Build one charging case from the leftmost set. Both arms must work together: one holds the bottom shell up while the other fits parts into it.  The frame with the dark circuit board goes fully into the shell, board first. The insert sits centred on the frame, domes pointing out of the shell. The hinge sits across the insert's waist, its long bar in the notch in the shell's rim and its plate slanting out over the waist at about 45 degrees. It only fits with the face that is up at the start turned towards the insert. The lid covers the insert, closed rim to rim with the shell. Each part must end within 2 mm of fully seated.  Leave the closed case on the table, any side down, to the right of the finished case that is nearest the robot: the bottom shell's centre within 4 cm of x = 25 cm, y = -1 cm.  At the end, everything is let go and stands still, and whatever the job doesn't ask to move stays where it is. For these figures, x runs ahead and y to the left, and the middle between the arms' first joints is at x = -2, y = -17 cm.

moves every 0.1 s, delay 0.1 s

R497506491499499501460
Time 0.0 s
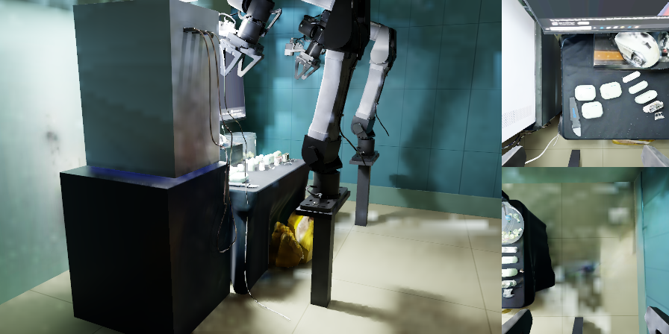C512 R550498654456588520541500591092 L489498517459589520542500591092

R494512482498499501460
R490518471496498501471
R488515466496499502491
R487513466496500503495
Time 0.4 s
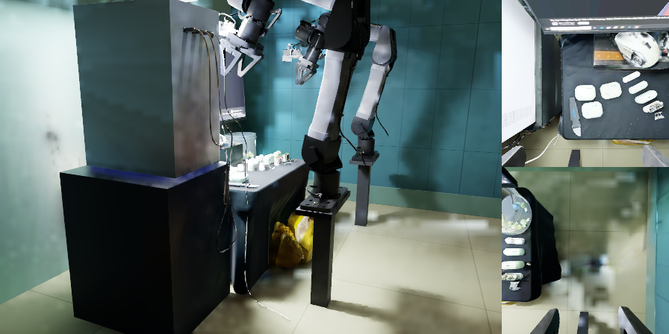C512 R548505647458590513536503593046 L489498517459589520542500591092

R491507479498502503500
R491510481497503502500
R489513479497503501500
R487519471496501499500
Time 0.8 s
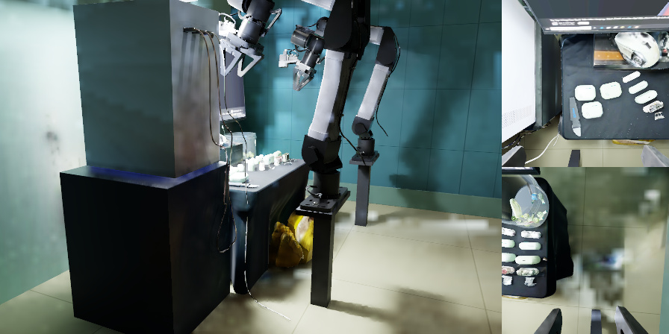C512 R544511636460591506534508594044 L489498517459589520542500591092

R490513480497501500500
R490513481497502499500
R488517478497502498500
R486524469496500496500
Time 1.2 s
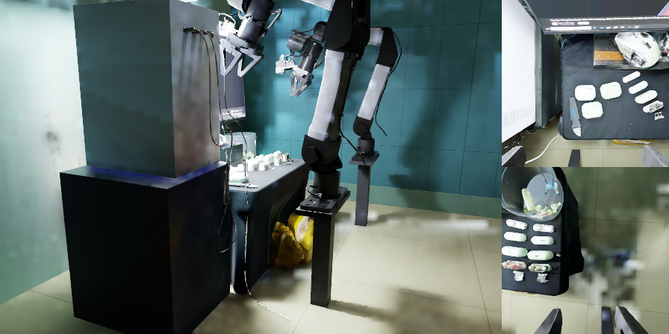C512 R542516628462592501531511594044 L489498517459589520542500591092

R489520478497502497500
R489519479498503497500
R488519477498503497500
R487523469497501496500
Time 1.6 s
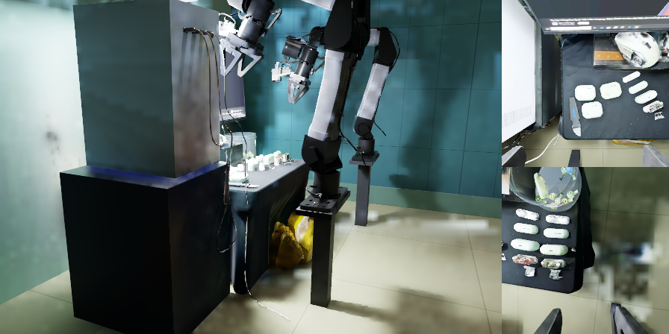C512 R539521620466594497530514595044 L489498517459589520542500591092

R490519479498502496500
R490519479498502497500
R489519476499502497500
R488525468498501495500
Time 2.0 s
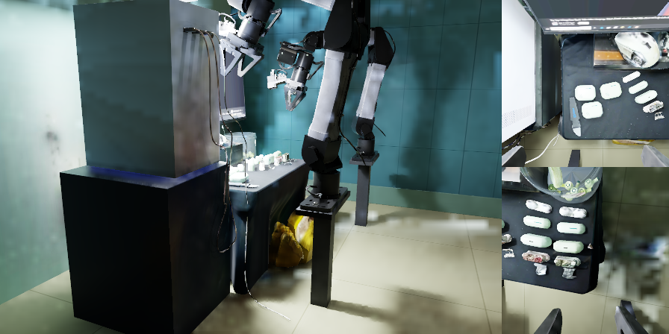C512 R536527611471595493528515595044 L489498517459589520542500591092

R491520477499501496500
R488516477499502497500
R486513473498502498500
R482514465497500498500
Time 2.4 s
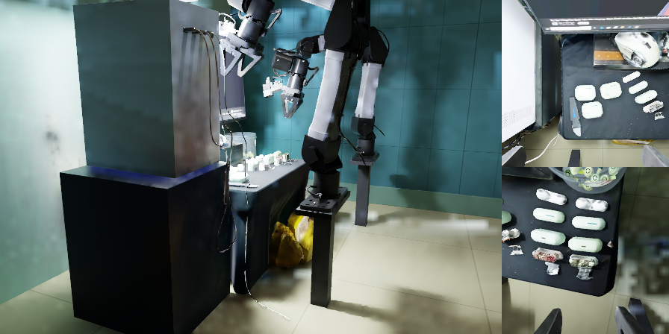C512 R533535600477597490527516595044 L489498517459589520542500591092

R484508474
R483506474497501500500
R484508470496501499500
R483514462496499496500
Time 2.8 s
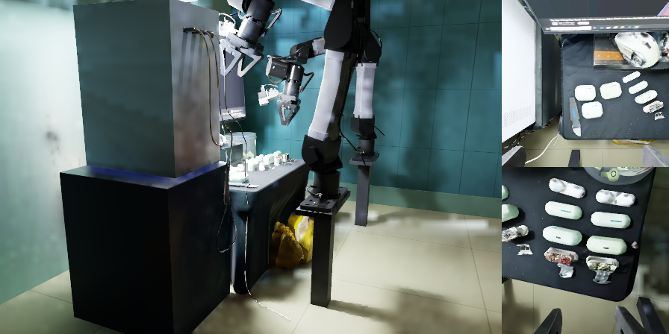C512 R530540592480597489526516595044 L489498517459589520542500591092

R488511470497500497500
R488512470497500497500
R487512468498500497500
R484517461498499496500
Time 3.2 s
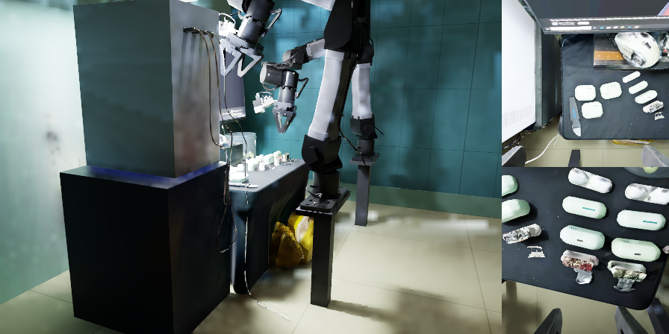C512 R527546583485598488525515596044 L489498517459589520542500591092

R489513470498500496500
R494515472500501494500
R497516472502501492500
R499519471503500490500
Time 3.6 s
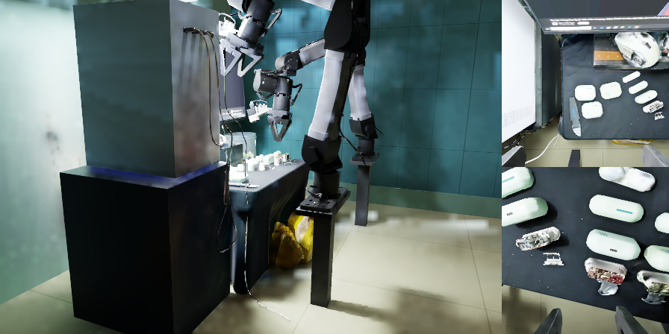C512 R523551573489599488524515596044 L489498517459589520542500591092

R500524477506499491500
R502521487508500492500
R503514494507500494500
R505512498508500495500
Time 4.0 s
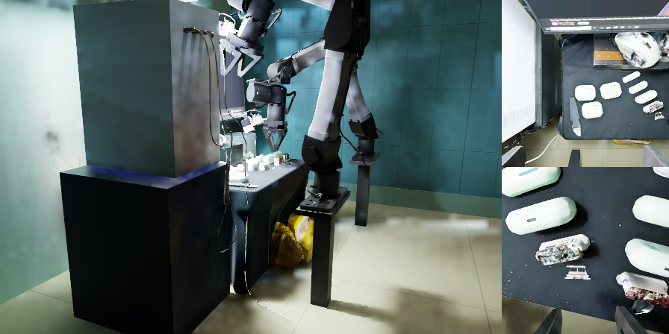C512 R521559565495599490522511597044 L489498517459589520542500591092

R506512502508500495500
R505513502508500495500
R506510503507500495500
R504507502506500496500
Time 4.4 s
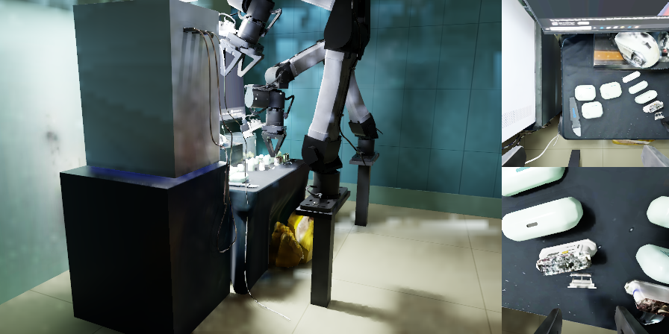C512 R520562564496600493521508597044 L489498517459589520542500591092

R502504501505500498500
R500504500505499499500
R500506500504499499500
R498506499504499499500
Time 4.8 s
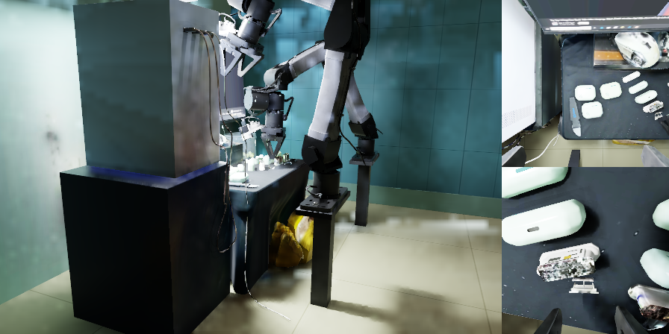C512 R520563563496600494520507598044 L489498517459589520542500591092

R498505499504499500500
R499503499503500500500
R500502500503500500500
R500502501503500500500
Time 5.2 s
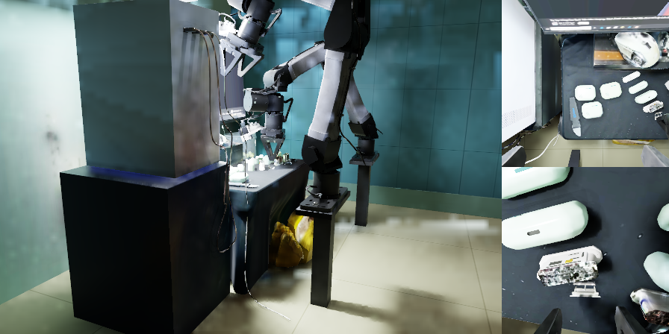C512 R519564563496600494520506598044 L489498517459589520542500591092

R500502501503500500500
R500502501503500500500
R500502501503500499500
R500502501503500499500
R501502501503500499500
R502502502503500499500
R502502501
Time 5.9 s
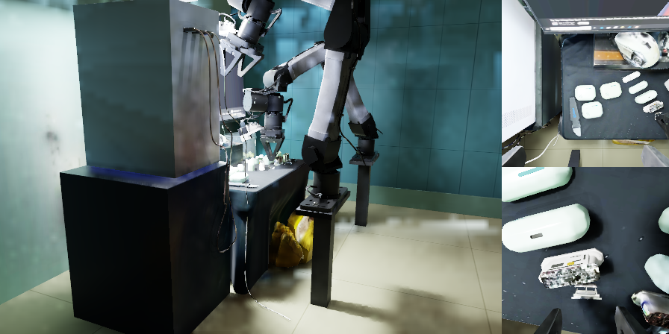C512 R519564563496600495520506598044 L489498517459589520542500591092

R502502501
R502502501
R501507499502500498500
R501511498502500497500
R501513497502500497500
R501510497
R501508497501500498500
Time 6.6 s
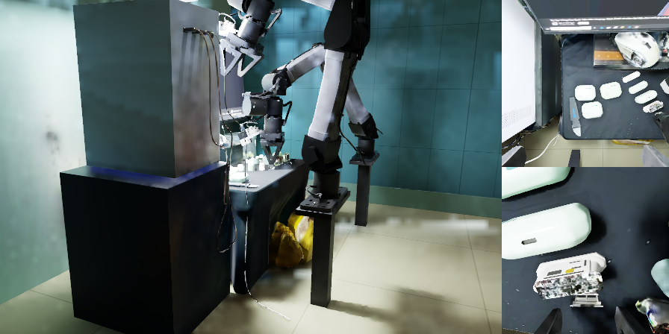C512 R519567562499600497519504598044 L489498517459589520542500591092

R500507498
R500509499502500498500
R501510499
R501509499502500498500
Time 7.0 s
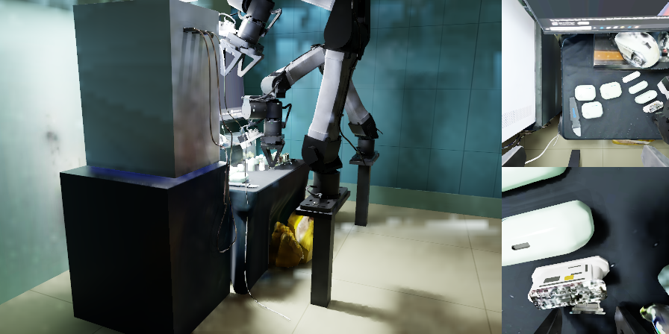C512 R520569562500600497519503598044 L489498517459589520542500591092

R501506499
R500503500
R500502500
R500502500
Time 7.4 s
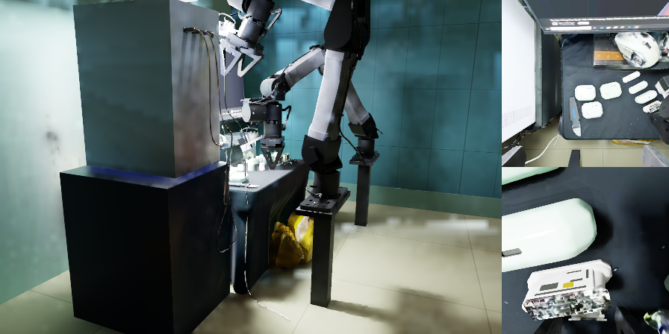C512 R520571562501600498519502598044 L489498517459589520542500591092

R500502500
R500502500
R500502500
hold
R501502500
R501502501
R501502501
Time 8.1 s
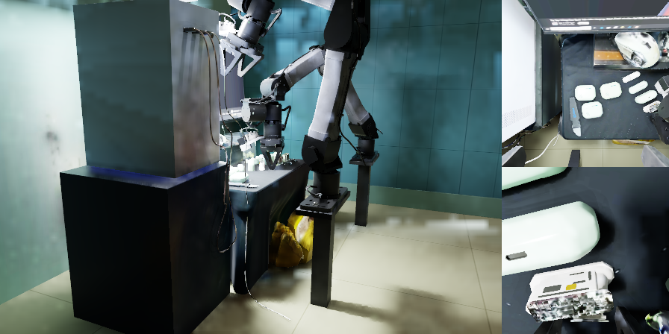C512 R519571562500600498519502598044 L489498517459589520542500591092

R502502501
R502502501
R501502501500500499495
R500503500500500499495
R500503500500500499494
R501504500500500499494
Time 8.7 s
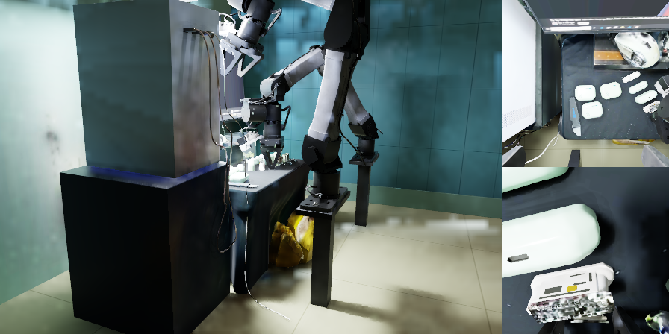C512 R519571561500600498519502598038 L489498517459589520542500591092

R502504501500500499494
R502504501500500499494
R500501499499500500494
R498497498498500501494
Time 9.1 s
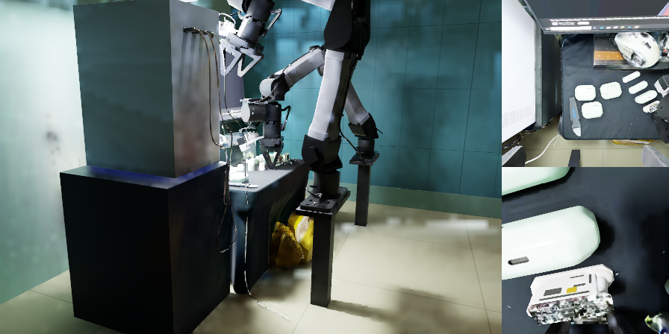C512 R519571562500600499519501598031 L489498517459589520542500591092

R499497498498500501494
R499497498498500501494
R499497498499500501494
R500497498499500501494
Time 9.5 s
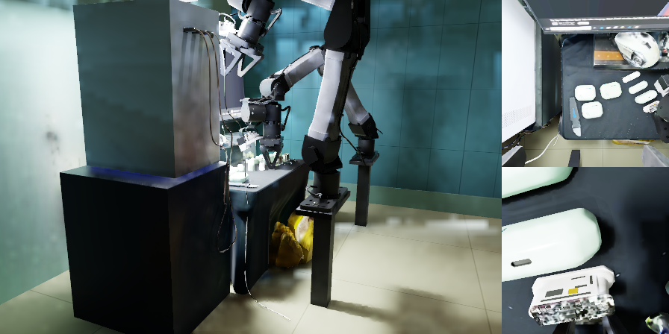C512 R519571561499600499519501598023 L489498517459589520542500591092

R500497499499500501494
R500497499499500501494
R500497499499500500495
R500497499499500500495
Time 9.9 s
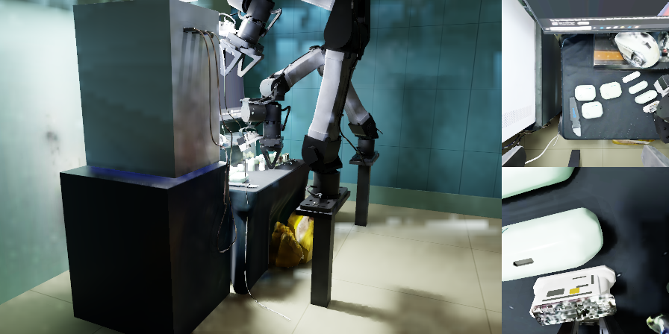C512 R519571561499600499519501598018 L489498517459589520542500591092

R500497499499500500507
R500497499
R500497499
R500498499
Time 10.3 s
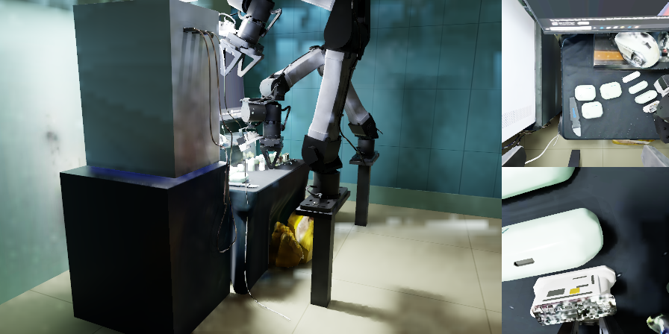C512 R518570561499600499519502598018 L489498517459589520542500591092

R500498499
R500498500
R501498500
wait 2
R501498500499500500526
R501498500499500500526
R501499500499500500514
hold
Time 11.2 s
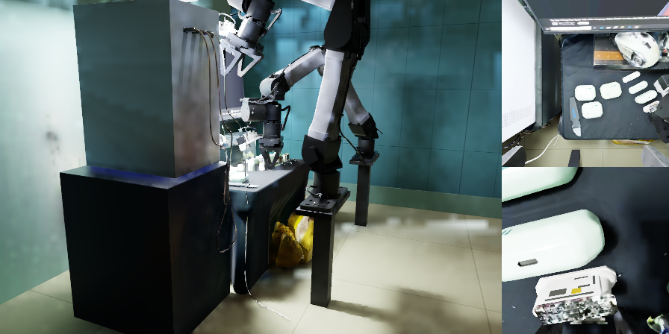C512 R518570561499600499519502598043 L489498517459589520542500591092

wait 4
R504502500500500499500
R507504500501500498500
R509506501
R510508501502500497500
R509507501502500497500
R509508501502500497500
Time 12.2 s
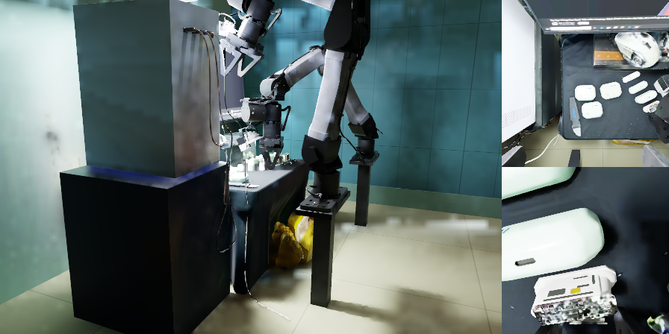C512 R519571561499600499519501598043 L489498517459589520542500591092

R506505499501500498500
R504503497501500499500
R504503497
R504503497
R503503498
R502503500
R502503501
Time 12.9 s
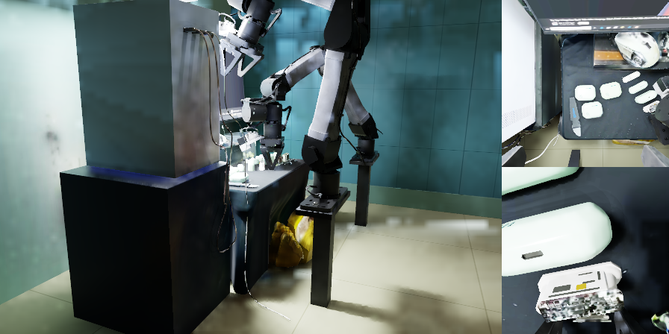C512 R519571560499600499519501598043 L489498517459589520542500591092

R502503501
R502503501
R502503501
R502503501
R502503501
R502503501
R501502501
R502502501
R501502500500500499495
R501502500500500499495
R501502500500500499494
R501502500500500499494
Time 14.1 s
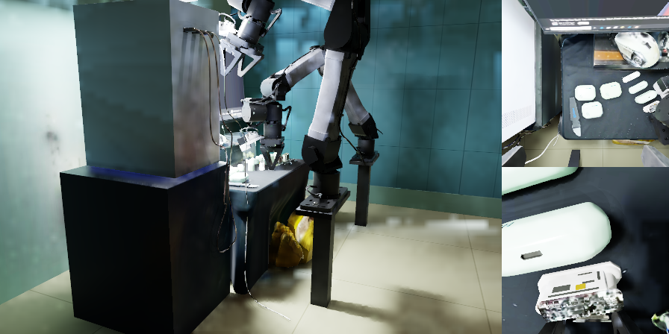C512 R519571560499600499519501598038 L489498517459589520542500591092

R501502500500500499494
R501502500500500499494
R500500499499500500494
R499499499499500501494
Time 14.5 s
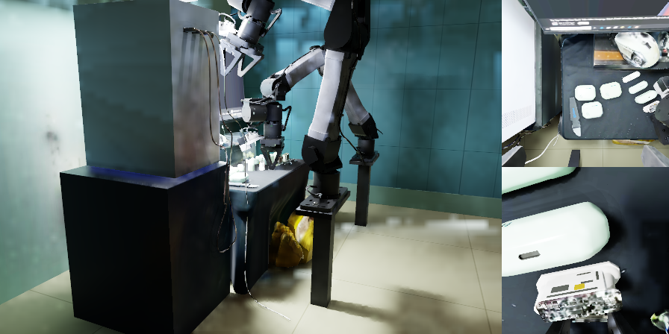C512 R519571561499600499520501598029 L489498517459589520542500591092

R499499499499500501494
R499499499499500501494
R499499499499500501494
R499499499499500501495
